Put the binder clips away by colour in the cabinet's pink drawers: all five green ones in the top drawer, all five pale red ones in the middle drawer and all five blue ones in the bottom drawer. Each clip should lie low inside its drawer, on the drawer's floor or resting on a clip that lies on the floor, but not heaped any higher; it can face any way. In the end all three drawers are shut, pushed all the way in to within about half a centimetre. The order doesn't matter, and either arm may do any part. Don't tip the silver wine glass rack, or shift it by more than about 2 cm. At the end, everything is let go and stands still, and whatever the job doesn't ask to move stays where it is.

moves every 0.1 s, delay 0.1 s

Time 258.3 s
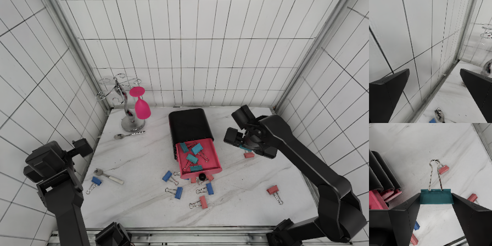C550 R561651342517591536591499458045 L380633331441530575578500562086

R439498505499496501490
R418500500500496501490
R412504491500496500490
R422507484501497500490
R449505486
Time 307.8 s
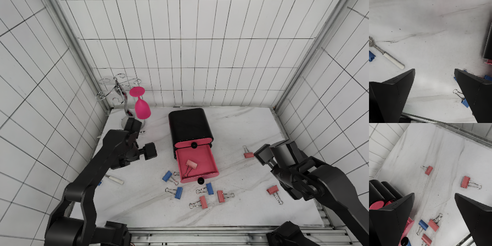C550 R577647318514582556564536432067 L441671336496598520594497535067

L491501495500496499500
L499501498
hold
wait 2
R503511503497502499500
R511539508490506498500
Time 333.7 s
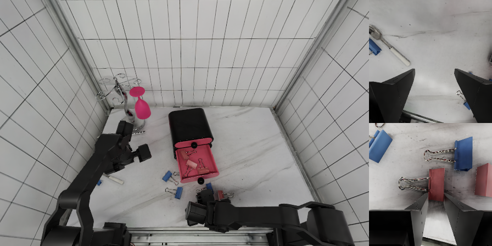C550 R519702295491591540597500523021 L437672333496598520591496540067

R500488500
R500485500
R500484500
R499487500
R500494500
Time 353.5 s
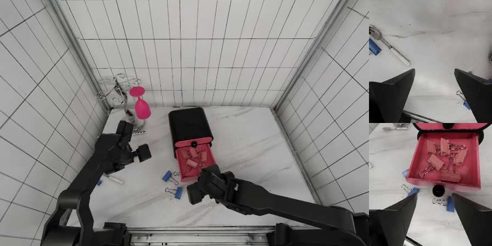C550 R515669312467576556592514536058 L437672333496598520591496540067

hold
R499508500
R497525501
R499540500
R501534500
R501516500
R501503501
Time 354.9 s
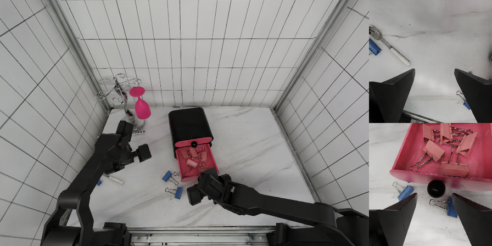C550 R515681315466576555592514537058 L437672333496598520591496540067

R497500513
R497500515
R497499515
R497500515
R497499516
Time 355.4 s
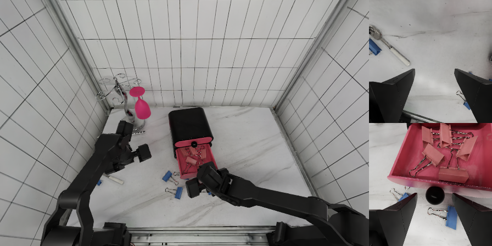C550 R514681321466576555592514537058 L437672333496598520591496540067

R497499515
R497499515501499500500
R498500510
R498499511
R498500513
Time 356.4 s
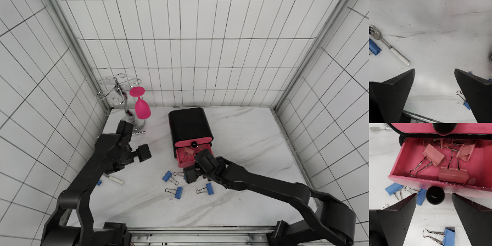C550 R511681335466576555591514538058 L437672333496598520591496540067

R498500515
R498500510
R498499511
R498499513
R498499515
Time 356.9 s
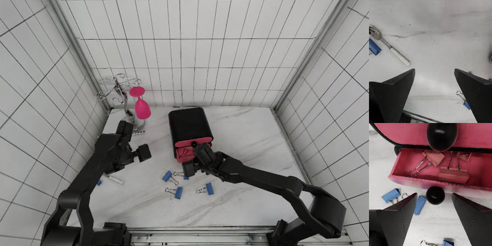C550 R510681341466576555591514538058 L437672333496598520591496540067

R497500515
R497500515
R497499516
R497499515
R497498515
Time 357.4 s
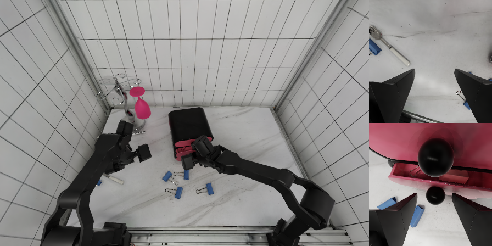C550 R508681349466576555591514538058 L437672333496598520591496540067

R498499511
R499500507
R499500507
R499500506
R500500504
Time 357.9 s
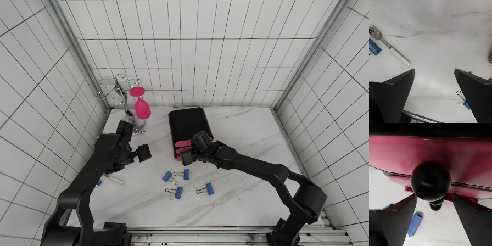C550 R507681353466576555591514538058 L437672333496598520591496540067

hold
hold
R501499496
R502497491
R503498488
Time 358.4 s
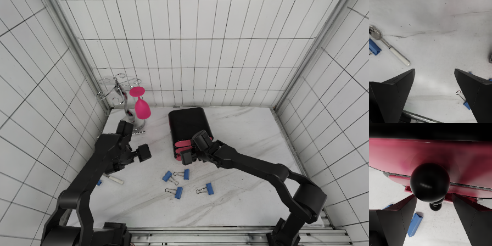C550 R508681353465576555591514538058 L437672333496598520591496540067

R503498489
R501499492
R502493495
R502489495
R502486496
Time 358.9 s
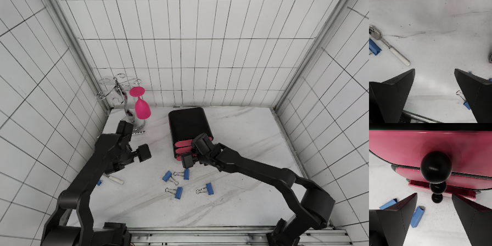C550 R508678349465576555591514539058 L437672333496598520591496540067

R501486496
R501485495
R501487495
R501492497
R500497499
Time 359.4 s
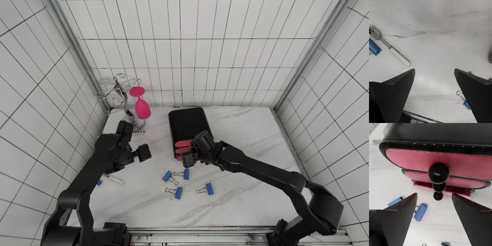C550 R509671346465576555591514539058 L437672333496598520591496540067

hold
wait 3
R483515481496490498500
R449546436487469493500
R432570394479452489500
R450560401481458490500
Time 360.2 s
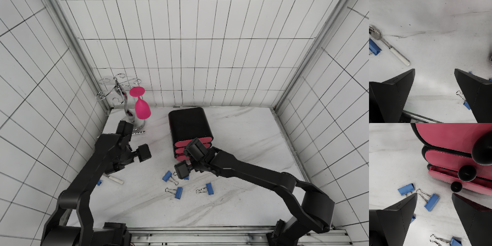C550 R497682331458583536579514559058 L437672333496598520591496540067

R480527451491480496500
R497505491498496499500
R500499502
hold
hold
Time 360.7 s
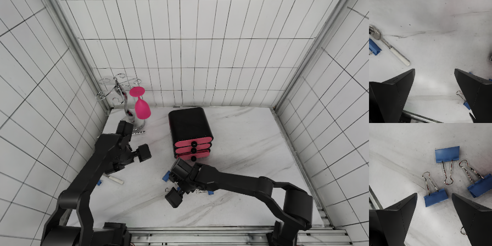C550 R488693312457589512562519576058 L437672333496598520591496540067

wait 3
R498506501500500500510
R494510502500500500510
R493513502500500500506
R493513501
R493512501500499500500
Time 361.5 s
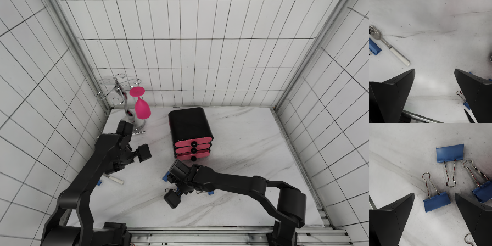C550 R486697312457589512561519577068 L437672333496598520591496540067

R494509502
R495506502
R496503495
R497501489
R497501485
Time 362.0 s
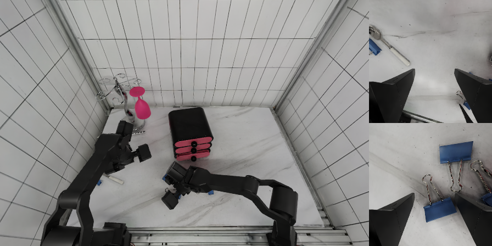C550 R484701312457590512561519577067 L437672333496598520591496540067

R497500485
R497501486
R496500487
R497500488
R499501490
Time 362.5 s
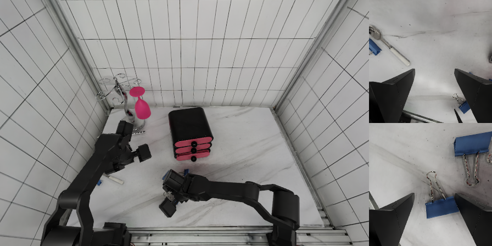C550 R482701305457590512561518577067 L437672333496598520591496540067

R500500498
R502500504
R504494503
R505490500
R507487499
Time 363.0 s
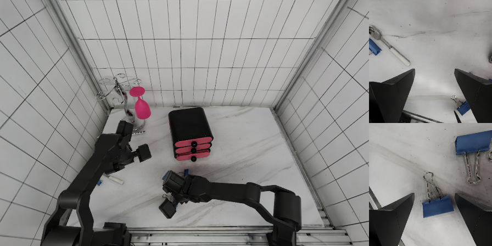C550 R483699304457590513561518577067 L437672333496598520591496540067

R507486499
R508486498
R507487498
R504493498
R502498499
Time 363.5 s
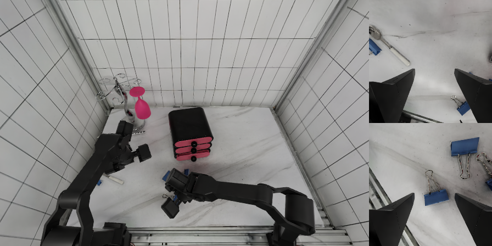C550 R486693303457590512561519577067 L437672333496598520591496540067

hold
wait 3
R501501502500502499500
R502502506499507498500
R504503512498515496500
R507504518498522494500
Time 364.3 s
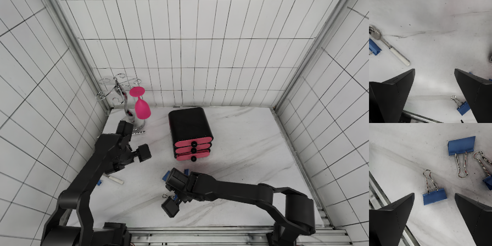C550 R486693305460590514566518573067 L437672333496598520591496540067

R510505521498527492500
R513504524500531492500
R514502525501533493500
R514502525503533494500
R514501523504531495500
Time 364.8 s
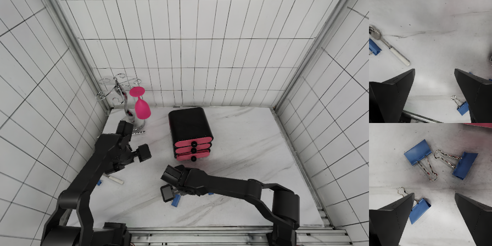C550 R492695315483594529594507532067 L437672333496598520591496540067

R513499520505528496500
R512497518505523497500
R509497514505518498500
R506498508503511499500
R502499503501504500500
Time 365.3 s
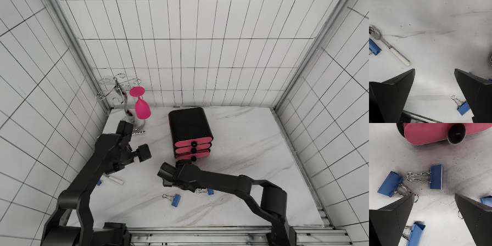C550 R497694324503591541600500493067 L437672333496598520591496540067

hold
hold
hold
hold
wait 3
R500504502500500500476
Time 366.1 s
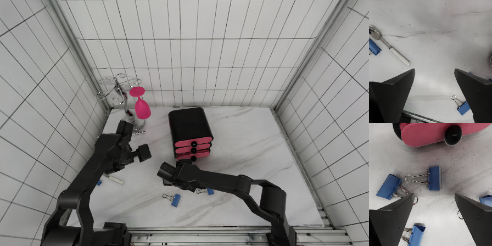C550 R498694324503591541600500491067 L437672333496598520591496540067

R500507504500499500476
R502507504500500499488
R501503501500500499509
R500505503
R500509505
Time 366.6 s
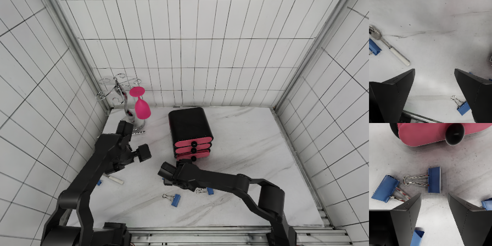C550 R498696325504591541600500492043 L437672333496598520591496540067

R501511506
R501511504
R500510503
R500508504
R501508503
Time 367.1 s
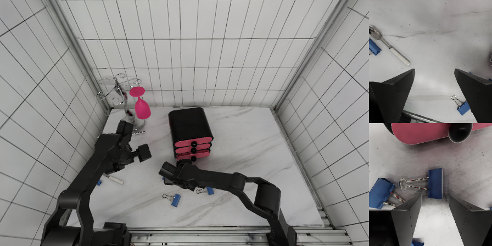C550 R498701327504591541600500492042 L437672333496598520591496540067

R501504502
R500502501500500500469
R501501501500500500469
R501502500500500500481
R501501500500500500491
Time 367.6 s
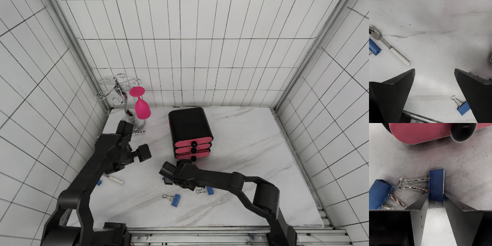C550 R498702328503591541600500492021 L437672333496598520591496540067

R501500500500500500491
R501501499500500500491
R501495500
R500488499
R500484500
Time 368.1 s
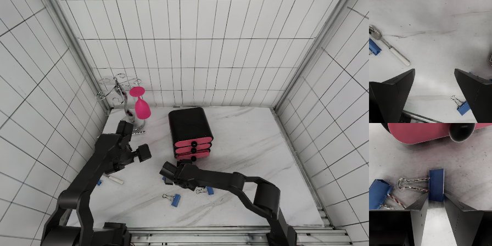C550 R498702328504591541600500492021 L437672333496598520591496540067

R499482501
R500487501
R499493500
R499497501
R499498501
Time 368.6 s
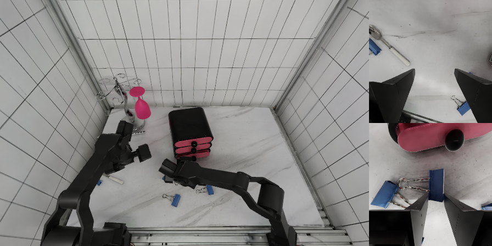C550 R498696328503591541600500492021 L437672333496598520591496540067

hold
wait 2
R513496502499499498490
R542491505495496493490
R565487504492493489490
R557490501493494490490
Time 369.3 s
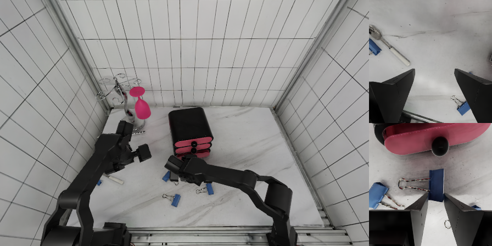C550 R509693329507592537600494495021 L437672333496598520591496540067

R526496499497497496490
R505499499
hold
hold
hold
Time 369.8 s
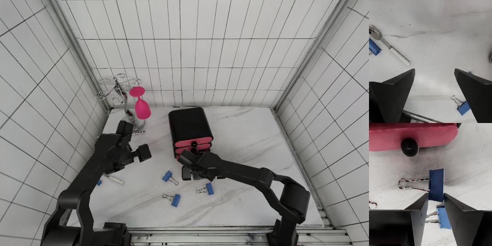C550 R519691329511594533599488500021 L437672333496598520591496540067

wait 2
R508501505
R529502519501502503490
R554503533502504505490
R572503538504505507490
R577504531506504506490
R569503520507503504490
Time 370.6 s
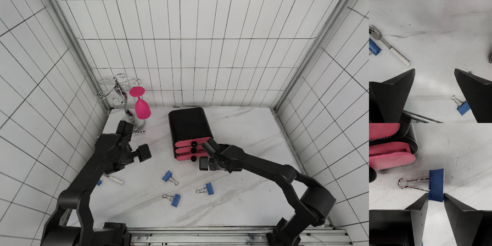C550 R542692341506593536600496494021 L437672333496598520591496540067

R545502510505502502490
R519500503
R503499501
hold
hold
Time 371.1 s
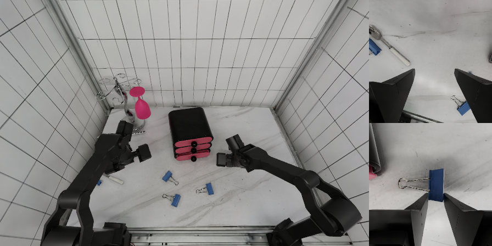C550 R557693345504591541600500491021 L437672333496598520591496540067

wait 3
R499506500
R500512501
R500516501
R501515501
R501514501
R501510500
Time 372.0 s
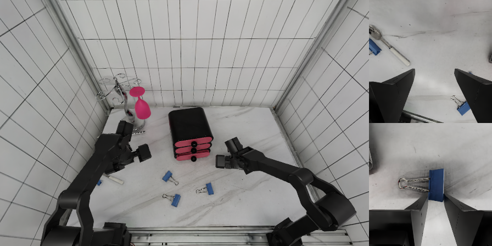C550 R557699345504591541600500491021 L437672333496598520591496540067

R500508500
R500508500
R500505501500500500517
R500501500500500500517
R500499500500500500512
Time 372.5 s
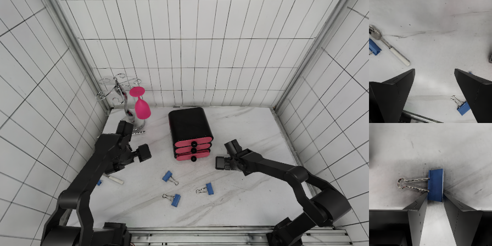C550 R557702345503591541600500491032 L437672333496598520591496540067

R500499500
R499493500
R500487501
R500485500
R500485500
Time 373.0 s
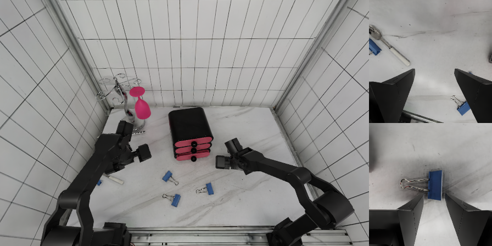C550 R557699345504591541600500491035 L437672333496598520591496540067

R500488500
R500489500500500500532
R500489500500500500532
R500493499500499500519
R500498500
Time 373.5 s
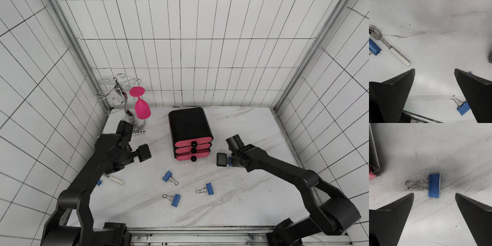C550 R557693345503591541600500491069 L437672333496598520591496540067

hold
hold
hold
R495500496
R481501486500497500500
R466502472499494500500
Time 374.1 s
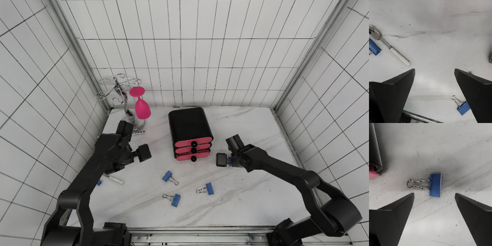C550 R555693344503591541600500493068 L437672333496598520591496540067

R456503459499492500500
R453504449499491500500
R456504442499489500500
R463503442500489500500
R473503446500491500500
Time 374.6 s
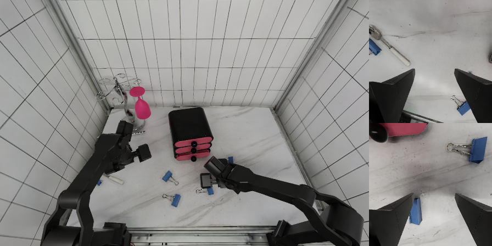C550 R534694321496592540600500509068 L437672333496598520591496540067

R482503457501493500500
R491501474501496500500
R497501490
hold
hold
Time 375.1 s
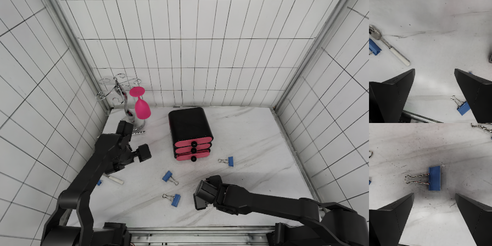C550 R528695306493591541598500518068 L437672333496598520591496540067

hold
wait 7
R500503502500500501475
R500506504500499500475
R500505502500499500489
R499502500500499500510
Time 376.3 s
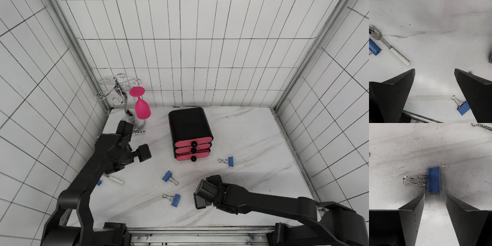C550 R528696307493591541598500518040 L437672333496598520591496540067

R500505502
R499509504
R499511505
R498510505
R499508504
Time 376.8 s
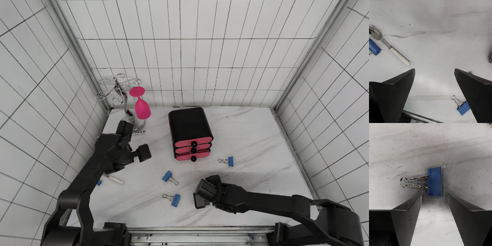C550 R528700309492591541598500518043 L437672333496598520591496540067

R499507503
R499507503
R499504502
R501501500500500500468
R501502501500500499468
